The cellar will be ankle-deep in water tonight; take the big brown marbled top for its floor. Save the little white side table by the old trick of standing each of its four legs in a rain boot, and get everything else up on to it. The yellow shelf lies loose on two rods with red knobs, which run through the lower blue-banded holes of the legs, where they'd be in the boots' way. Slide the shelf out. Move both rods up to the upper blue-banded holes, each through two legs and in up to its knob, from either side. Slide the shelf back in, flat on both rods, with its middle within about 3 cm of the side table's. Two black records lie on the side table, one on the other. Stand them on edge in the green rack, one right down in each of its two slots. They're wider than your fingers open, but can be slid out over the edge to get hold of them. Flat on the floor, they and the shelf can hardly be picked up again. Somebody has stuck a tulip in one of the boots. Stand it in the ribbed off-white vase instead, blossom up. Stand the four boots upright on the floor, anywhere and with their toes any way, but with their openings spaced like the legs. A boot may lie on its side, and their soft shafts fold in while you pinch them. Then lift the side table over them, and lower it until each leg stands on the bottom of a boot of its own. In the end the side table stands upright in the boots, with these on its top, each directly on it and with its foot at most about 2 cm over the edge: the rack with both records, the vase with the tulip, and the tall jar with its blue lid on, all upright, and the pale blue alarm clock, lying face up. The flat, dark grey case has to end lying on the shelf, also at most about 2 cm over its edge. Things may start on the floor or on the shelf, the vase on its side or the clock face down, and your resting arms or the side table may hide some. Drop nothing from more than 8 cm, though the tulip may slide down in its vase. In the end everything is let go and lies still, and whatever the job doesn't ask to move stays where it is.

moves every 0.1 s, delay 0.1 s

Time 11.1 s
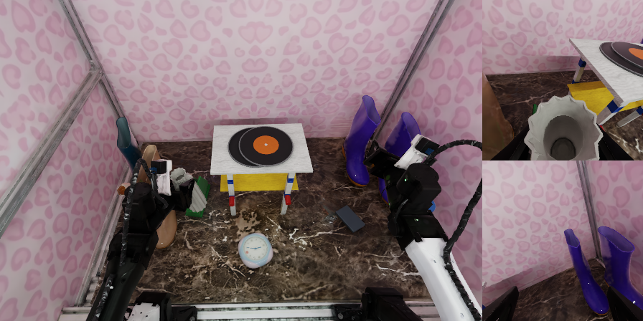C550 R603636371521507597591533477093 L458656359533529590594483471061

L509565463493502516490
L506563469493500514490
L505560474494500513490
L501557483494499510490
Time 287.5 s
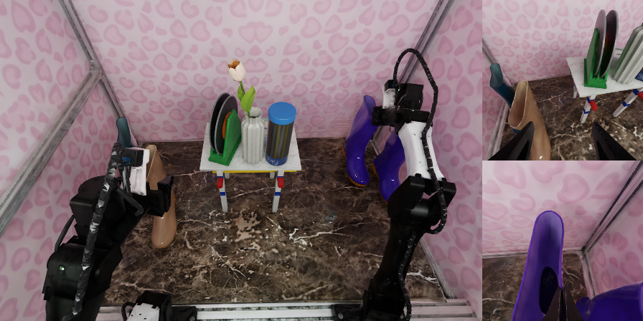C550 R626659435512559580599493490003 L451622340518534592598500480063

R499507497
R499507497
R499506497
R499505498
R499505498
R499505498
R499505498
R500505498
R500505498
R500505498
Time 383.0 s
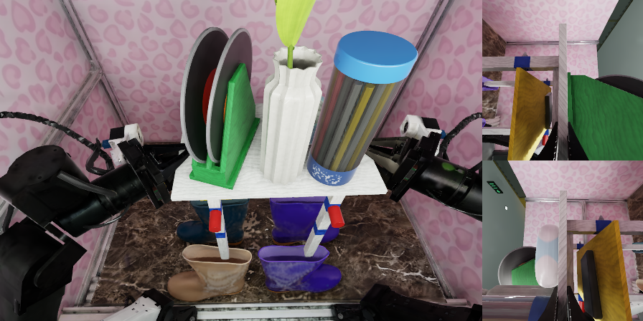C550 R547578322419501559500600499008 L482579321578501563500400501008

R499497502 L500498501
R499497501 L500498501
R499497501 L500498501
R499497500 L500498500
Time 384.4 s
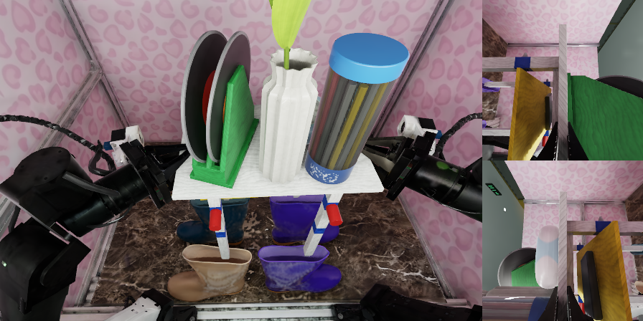C550 R546580324420502560501600498008 L481581323577501564500400502008

R500498498503499501492 L501498499503502500493
R501495496504499501492 L502495497504502500493
R501494495505499501492 L502494496505502500493
R502494495505499501492 L502494496505502500493
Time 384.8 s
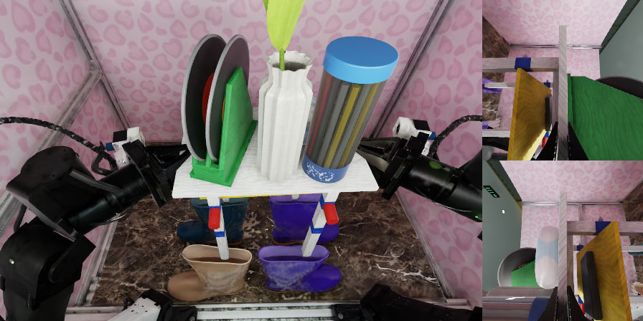C550 R546581326421503561501600497008 L481583325576502565500400504008

R502494495505499501492 L501493496505502500493
R501493495504499501492 L501493496505502500493
R501493496504499501492 L501493496505502500493
R501493497504499501492 L501493496504502500493
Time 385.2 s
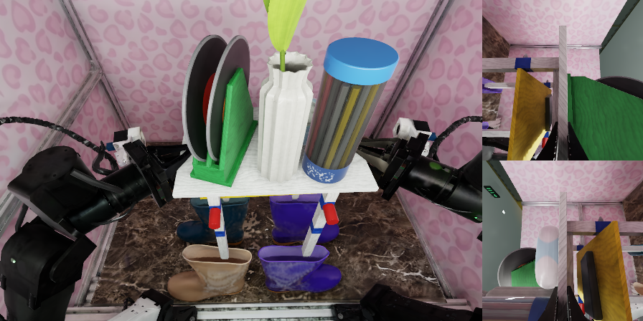C550 R546582326421502561501600497008 L481583325576502565500400503008

R500493497504499501492 L501493497504502500493
R499494498503499501492 L501494497504502500493
R499495498 L501494496504502500493
R499496498 L501495496503502500493
R499496498 L502496498
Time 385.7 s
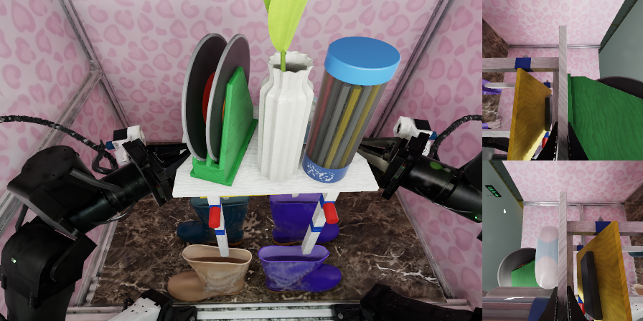C550 R546581326421502561501600498008 L481582325576501565500400502008

R499497499 L502496497
R499498499 L501496497
R499497498 L501496496
R499498499 L501496496
R499498499 L501496496
R499498499 L501497497
R499498499 L501497497
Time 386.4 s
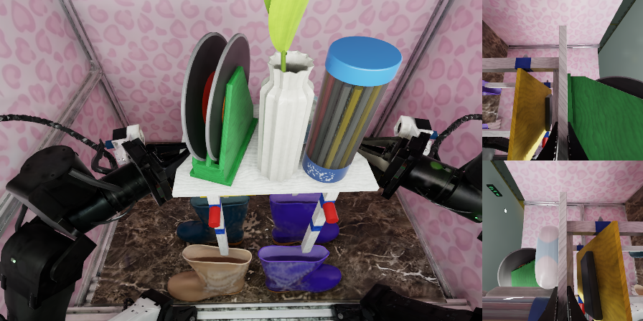C550 R546581326421501561501600499008 L481582325576501565500400501008

L501498497
L501499498
L501499498
L502500499
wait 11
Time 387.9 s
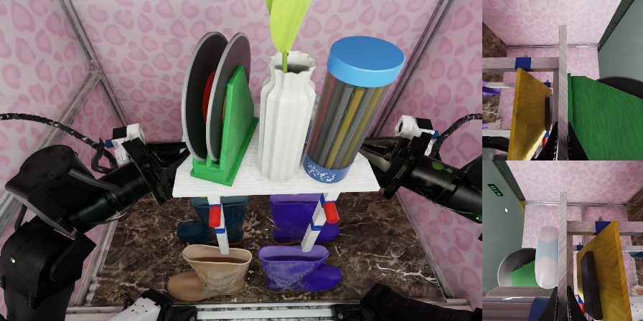C550 R546580325421500561501600500008 L481581325577500564500400500008

hold
R500500498 L500502499
R500502497 L500503498500500499493
R500505497 L500506498
R498508499 L501509499
R497509499500499501492 L500510500
R497507498 L498510501
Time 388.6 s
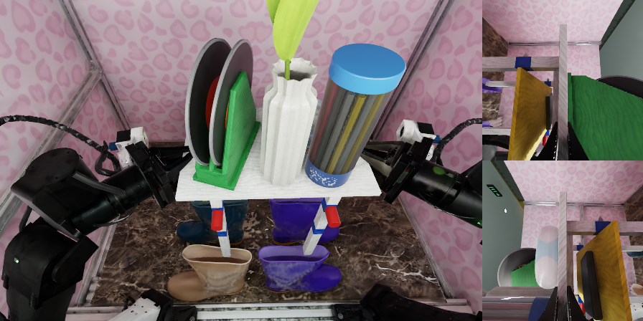C550 R547582324421501561501600500008 L482584324578501563501400501008

R496507500 L497509503501497499493
R496506500 L497509504502497499493
R497506501 L497508505502497499493
R497505501 L498508505502497499493
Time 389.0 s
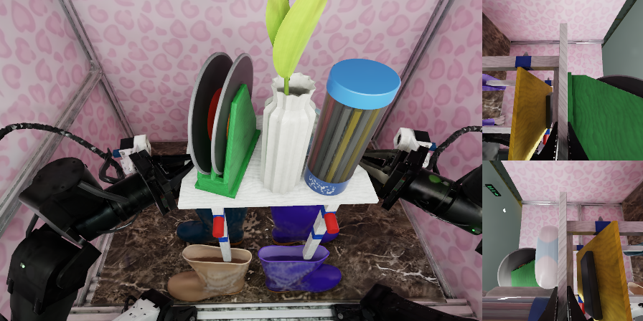C550 R547586323421501561501600499008 L482588323578502562501400502008

R497505501 L498507505502497499493
R497505501 L497507505502497499493
R497506501 L498508505501497499493
R497507501 L498509504501497499493
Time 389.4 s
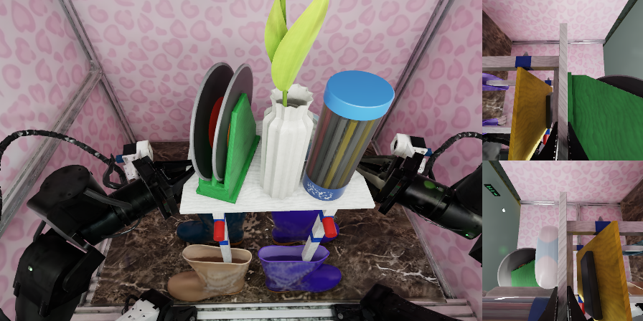C550 R547590323421501561501600499008 L482591323578502562501400502008

R497503501 L497506504501497499493
R496500502 L497502505501497499493
R497496502 L497498504502497499493
R497495502 L497497504502497499493
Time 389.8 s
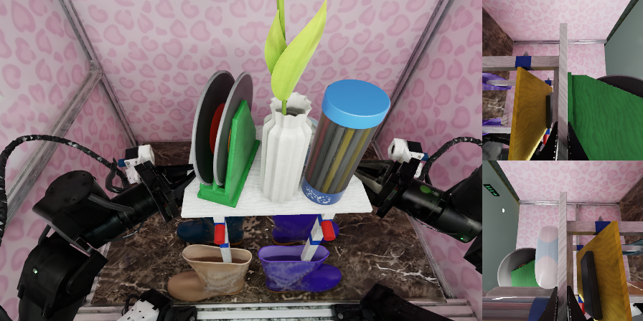C550 R547592323421501561501600499008 L482594322578502562501400502008

R497496502 L496497503502497499493
R497496502 L497497504502497499493
R497496502 L497497504502497499493
R497495502 L497497504502497499493
R498495502 L497496503502498498493
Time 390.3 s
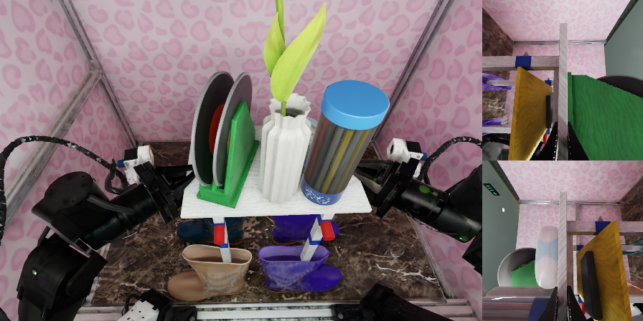C550 R547593323420501561501600499008 L482594322578502562501400502008

R498495502 L497496503502498498493
R498495502 L498495503502498499493
R499494501 L498494502502498499493
R500494501 L499494502
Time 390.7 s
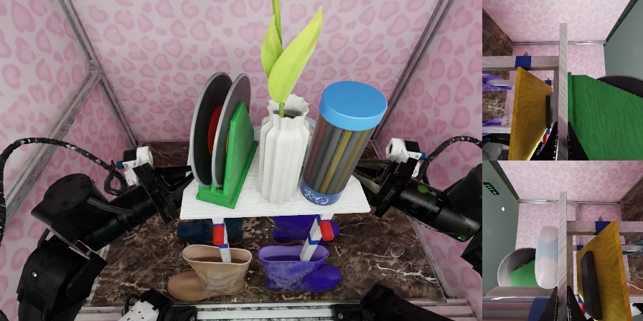C550 R546593323420501560501600500008 L482594322578502563501400501008

R500494501 L499494503
R499501501502501502492 L499502503503499498493
R499508502503501503492 L499509503504499498493
R499518502503501503492 L499519504504500498493
R501521502502501504492 L501522505503500498493
R501521502502502503492 L501522506503500498493
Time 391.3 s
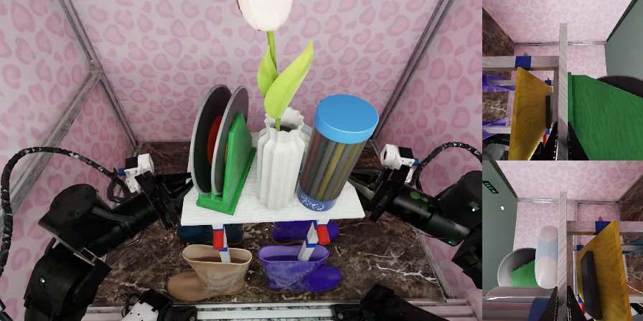C550 R546599323420501560501600500008 L481600322577501563501400501008

R501520502503502503492 L501522506503500498493
R500520503503502503492 L501521506503500498493
R500521503503501503492 L500522505503500499493
R500520502503501503492 L500521505503500499493
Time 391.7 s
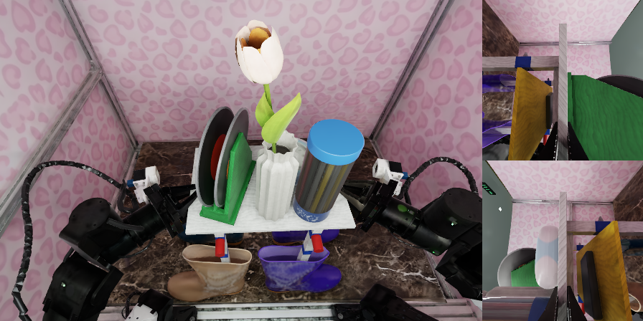C550 R546609324420501560501600499008 L481611322578501563501400501008

R499520502504501503492 L500521504503501499493
R499520502504501503492 L500522504504501499493
R499520501504501503492 L500522504504501499493
R500516500504501502492 L500518502503500499493
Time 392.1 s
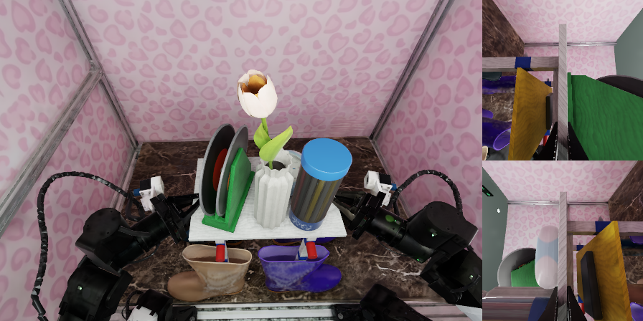C550 R545620324421502561501600498008 L480621324577502563502400502008

R500511499504501502492 L500513501503500499493
R500505499504500502492 L500507501504500499493
R500502499505500502492 L500505501504500498493
R500501499505500502492 L500503501504500498493
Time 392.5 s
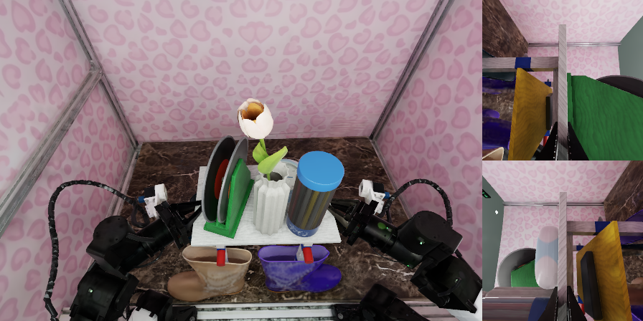C550 R545628325421502562501600497008 L480629324577503563502400502008

R501501499504500502492 L501503501503501499493
R501500499504500502492 L501502500503501499493
R501500498505500502492 L501502500504501499493
R501501498505499501492 L501503499504501499493
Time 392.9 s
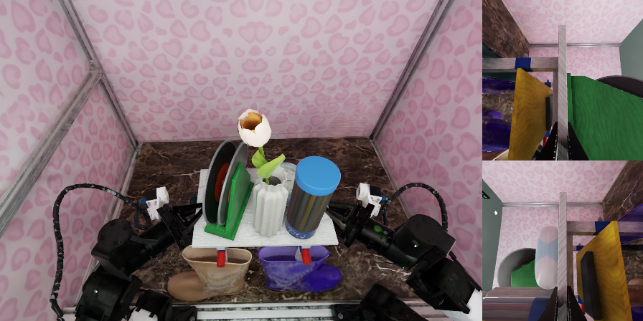C550 R545632325421502562500600497008 L480632324577503564502400503008

R501501498505499501492 L501503499504501499493
R501501498504499501492 L501503498503501499493
R501505498503499501492 L501506498
R501504498 L501505499
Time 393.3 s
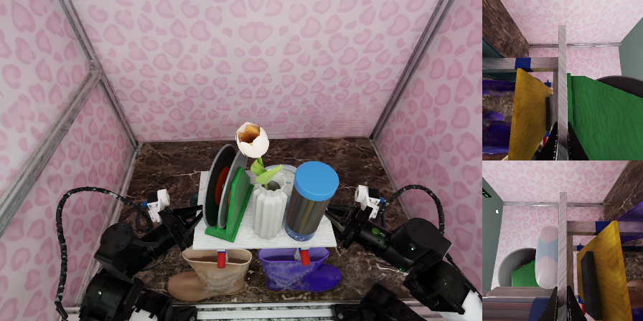C550 R545633325421500562500600500008 L480634324577501564501400500008

R501504498 L502505499
R501503499 L502504500
R501503499 L501504500
R501503499 L501504500
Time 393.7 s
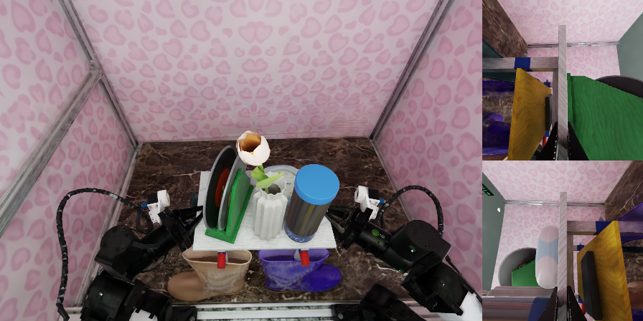C550 R545634325421499561500600501008 L480635324577500564501400499008

R501503499 L501504500
R501503499 L501504500
R501503499 L501504500
R501503499 L501504500
R501503499 L501504500
R501503499 L501504500
R501503499 L501504500
R501503499 L501504500
R500502500499500500540 L501503500498500500540
R500502500499500499540 L501503501498501500540
R501506502498501498528 L500506502495499500529
R504520508492505494500 L495521510486495501500
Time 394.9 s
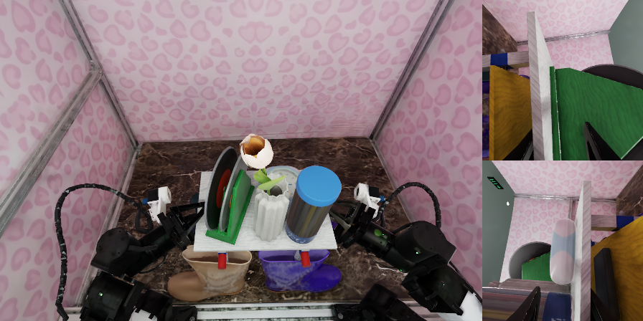C550 R543629323418492557495600507047 L482630322581492558500401487047

R515521515492512494500 L485521516486489501500
R525521522491518494500 L476522522485483500500
R535521527491524495500 L467521527485478500500
R542520531491528495500 L462521529485474499500
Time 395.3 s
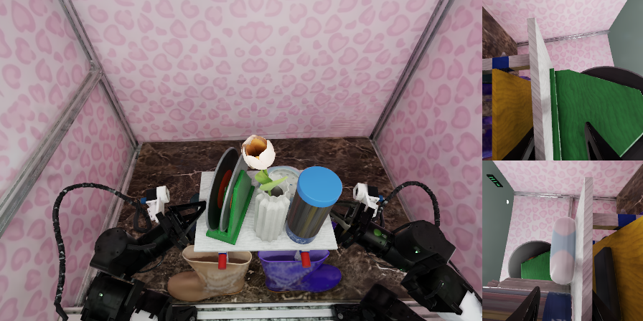C550 R543629323418492557495600507047 L480630323580492560500401487048

R546520532491530496500 L460521530485473498500
R547519533491531496500 L460521529485473498500
R540519527491527496500 L467521525485477497500
R532519522491523496500 L475522519484482497500
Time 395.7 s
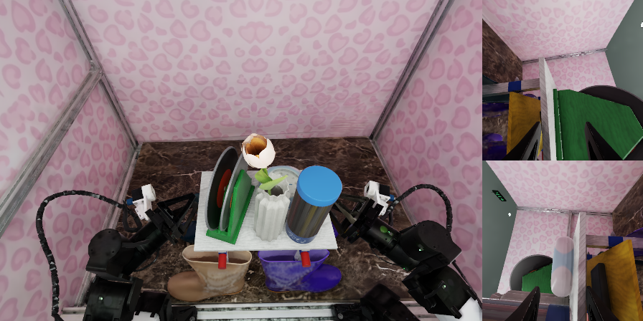C550 R550629328426492567496600508048 L473629328569491572503401485048

R528519518491520496500 L482527515482487497500
R527519517491520496500 L484531515480488497500
R527519517491520496500 L485533515480488497500
R527519517491520496500 L485534515480489497500
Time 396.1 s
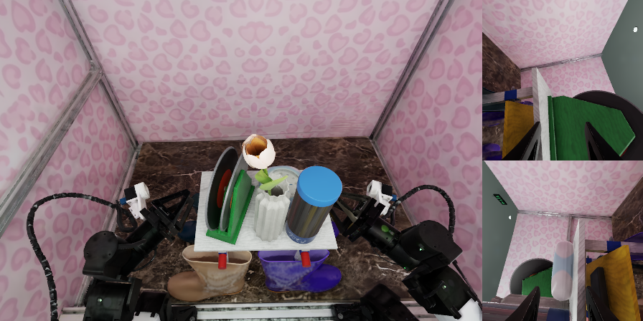C550 R551629328428491568496600508048 L471626328566488574503402481048

R524520516491518496500 L487534514480490497500
R516531516487513494500 L489534512480492497500
R508541515484508492500 L492532509482494498500
R503541512484505492500 L495529507485496499500
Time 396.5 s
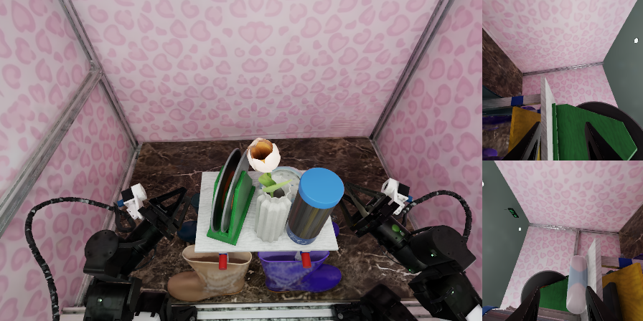C550 R557623330438484577493599514048 L468628330561490579501401487048

R499539508485502493500 L497525505487498500500
R496535505487500493500 L499520503490499500500
R496531504488499494500 L501516502492500501500
R496526503490499495500 L501512501495501501500
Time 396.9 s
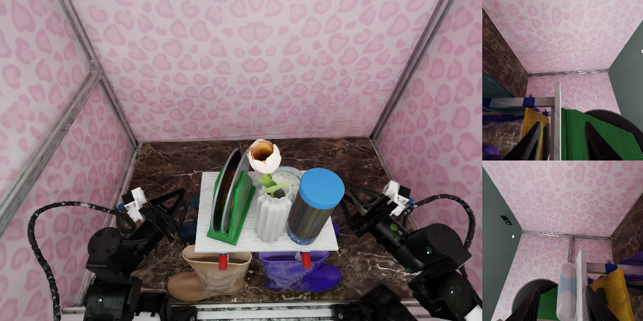C550 R559628332441491581496600508048 L467632332558497582500400496048

R496519501493499497500 L502507500497501501500
R497511500496499498500 L502503500
R498504499 L503502500
hold
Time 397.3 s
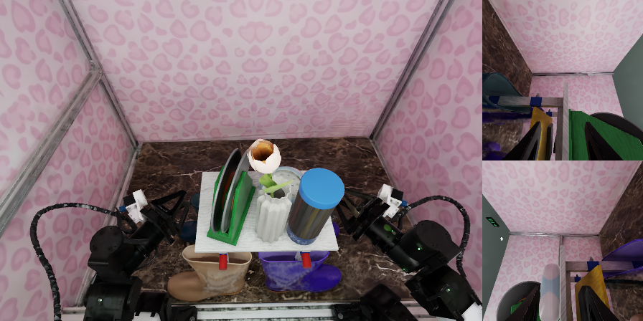C550 R558634333441500580500600501048 L467635332557500582501400500048

R500497499
R500496499
R500496499
R501496500
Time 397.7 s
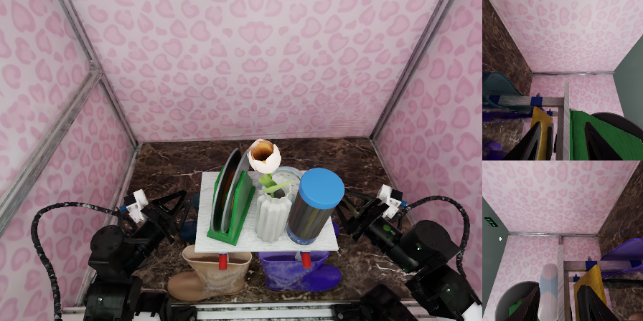C550 R558634333441500580501600500048 L467635332558501582501400500048

R501496500
R501497500
R500496499 L500498500
R500497499 L500498500
R500497499 L500498500
R500497499
R500497499
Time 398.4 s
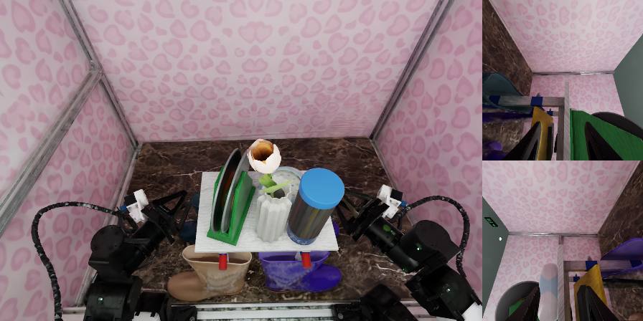C550 R557634333440500580501600500048 L467635332558501582501400500048

R500497499
R500497500
R500497500
R500498499
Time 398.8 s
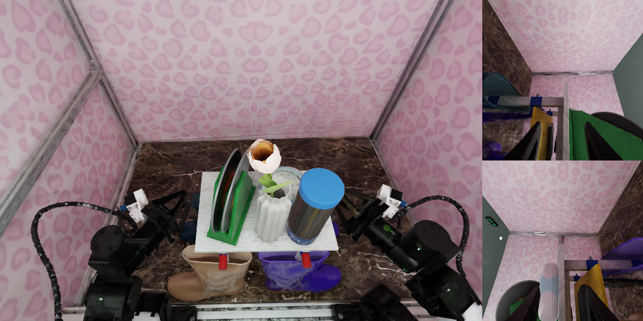C550 R557634333440500580501600500048 L467635332558500582501400499048

hold
hold
hold
hold
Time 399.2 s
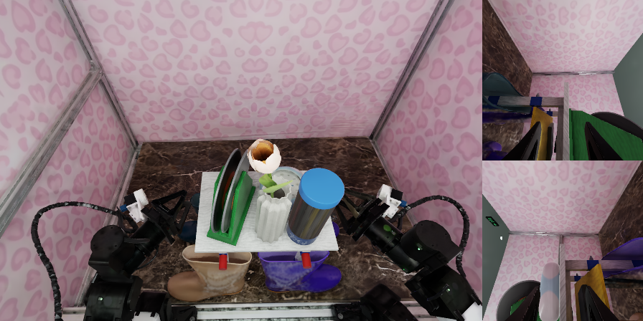C550 R557634333440500580500600501048 L467635332558500582501400499048

done
